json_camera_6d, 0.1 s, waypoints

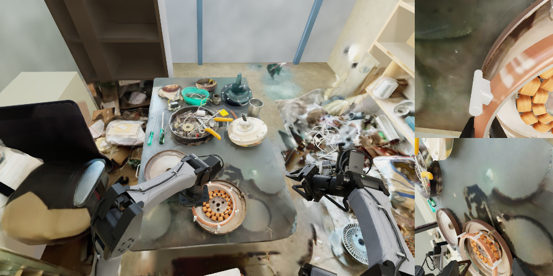R 302 151 718, -49 7 87, 47 86 19, 51. L -53 255 773, -8 69 72, 99 -5 16, 13. Camera 825, 2 -65 -76
{"right": {"position": [0.302, 0.151, 0.718], "rotation": [0.737, -0.499, 0.456, 0.468, 0.863, 0.189], "gripper": 0.051}, "left": {"position": [-0.053, 0.255, 0.773], "rotation": [-0.143, -0.725, 0.673, 0.986, -0.048, 0.157], "gripper": 0.013}}

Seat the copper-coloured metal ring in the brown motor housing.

{"right": {"position": [0.302, 0.150, 0.718], "rotation": [0.737, -0.500, 0.455, 0.469, 0.863, 0.189], "gripper": 0.051}, "left": {"position": [-0.042, 0.242, 0.771], "rotation": [-0.128, -0.747, 0.653, 0.992, -0.080, 0.102], "gripper": 0.000}}
